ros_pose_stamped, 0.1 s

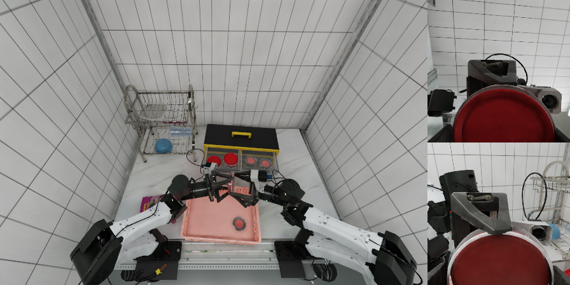R 173 -14 293, 26 96 10, 97 -26 -3, 81. L 173 0 290, 13 -99 11, 7 12 99, 83. Camera -124 68 886, 64 0 -77, 0 -100 0
right_pose: {position: {x: 0.1732, y: -0.0138, z: 0.2932}, orientation: {x: -0.538, y: -0.401, z: -0.582, w: 0.460}}
right_gripper: {position: 0.0808}
left_pose: {position: {x: 0.1732, y: 0.0002, z: 0.2899}, orientation: {x: 0.662, y: 0.073, z: 0.015, w: 0.746}}
left_gripper: {position: 0.0834}

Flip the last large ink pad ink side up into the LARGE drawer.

right_pose: {position: {x: 0.1726, y: -0.0138, z: 0.2959}, orientation: {x: -0.532, y: -0.400, z: -0.587, w: 0.461}}
right_gripper: {position: 0.0699}
left_pose: {position: {x: 0.1751, y: -0.0018, z: 0.2946}, orientation: {x: 0.663, y: 0.066, z: 0.022, w: 0.745}}
left_gripper: {position: 0.0735}
